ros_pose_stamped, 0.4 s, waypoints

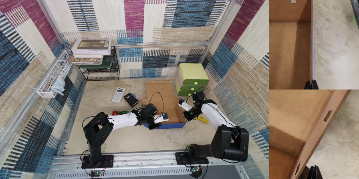R 252 -325 87, 15 11 -98, 46 -89 -3, 2. L 202 -122 91, -1 -71 -71, -100 0 1, 2. Camera -109 46 883, 63 0 -78, -3 -100 -3
right_pose: {position: {x: 0.2520, y: -0.3248, z: 0.0866}, orientation: {x: -0.967, y: -0.237, z: -0.087, w: 0.035}}
right_gripper: {position: 0.0024}
left_pose: {position: {x: 0.2023, y: -0.1216, z: 0.0913}, orientation: {x: 0.654, y: -0.651, z: 0.269, w: 0.274}}
left_gripper: {position: 0.0024}

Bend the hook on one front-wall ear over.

right_pose: {position: {x: 0.2487, y: -0.3213, z: 0.0866}, orientation: {x: -0.929, y: -0.358, z: -0.080, w: 0.049}}
right_gripper: {position: 0.0000}
left_pose: {position: {x: 0.2085, y: -0.1187, z: 0.0913}, orientation: {x: 0.662, y: -0.644, z: 0.268, w: 0.273}}
left_gripper: {position: 0.0000}
